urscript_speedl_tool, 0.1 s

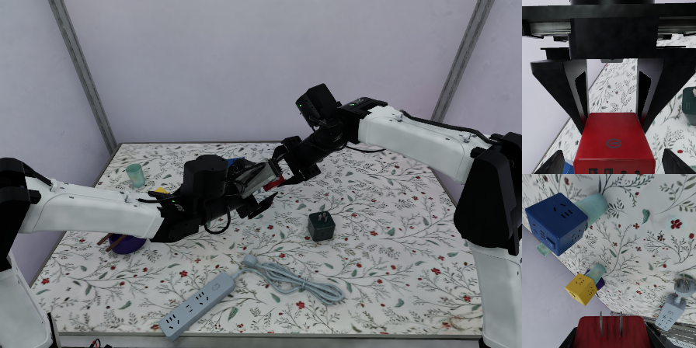R 29 462 532, -66 74 14, 49 56 -66, 48. L 0 455 505, 65 26 71, 50 56 -66, 74. Camera 650, -1 65 76, 100 2 0

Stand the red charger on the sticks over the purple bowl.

speedl(in_tool([0.000, 0.000, 0.000, 0.00, 0.00, 0.00]), a=5) # right
rq_move(167) # right
speedl(in_tool([0.000, 0.000, 0.000, -0.01, -0.01, -0.04]), a=5) # left
rq_move(162) # left
